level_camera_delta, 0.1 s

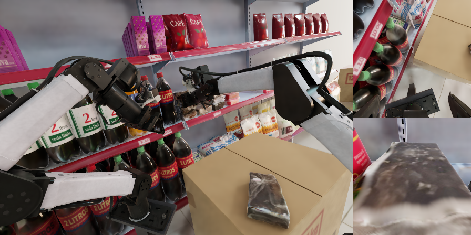R 25 156 725, -44 34 83, 88 0 47, 72. L -116 168 446, 36 82 44, 77 0 -63, 92. Camera 827, -6 30 95, 98 18 0

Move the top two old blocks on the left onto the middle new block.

R511459472504500502459 L500500500500500500501
